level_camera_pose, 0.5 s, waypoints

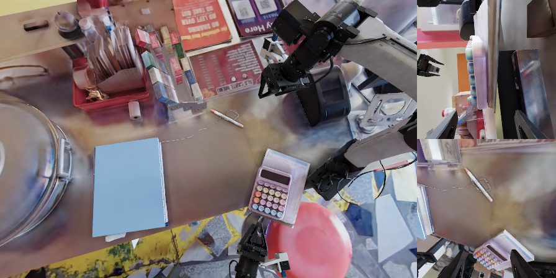R 166 565 309, -32 94 -11, 90 34 29, 55. L 141 750 -54, 30 14 94, -7 99 -13, 67. Camera 910, -1 95 30, 100 1 0
R542641327468594489590534529055 L535688237530514594493599487067

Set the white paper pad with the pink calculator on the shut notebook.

R542641327468594490590534529055 L540688250530508595496600493068
